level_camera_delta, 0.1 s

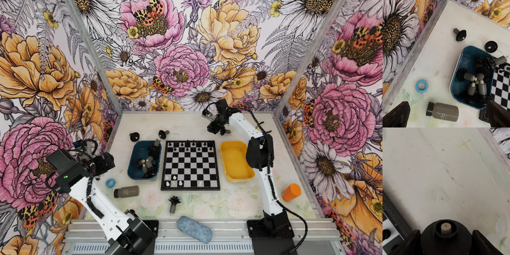R 136 802 677, -32 87 37, 57 -14 81, 65. L -375 632 334, -9 72 69, 91 -22 35, 92. Camera 887, 1 77 64, 100 -1 0

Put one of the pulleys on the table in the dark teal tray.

R499488499502499501459 L500500500
